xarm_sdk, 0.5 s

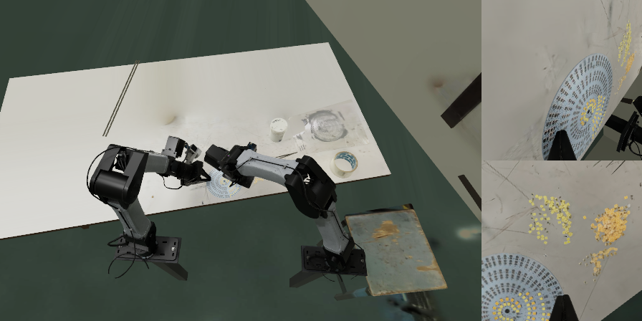R 269 6 48, 33 -17 -93, -40 -92 2, 2. L 270 139 14, 11 -71 -70, 5 -70 72, 0. Camera -182 4 1000, 48 1 -88, 6 -100 2
right.set_servo_cartesian([269.5, 6.3, 48.0, 178.6, -21.6, -22.9])
right.set_gripper_position(21)
left.set_servo_cartesian([269.6, 139.0, 13.5, 134.2, -2.1, 6.7])
left.set_gripper_position(0)

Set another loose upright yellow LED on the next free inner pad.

right.set_servo_cartesian([253.4, 18.6, 40.4, 179.3, -21.4, -17.1])
right.set_gripper_position(0)
left.set_servo_cartesian([269.5, 139.0, 13.5, 134.1, -2.1, 6.6])
left.set_gripper_position(2)
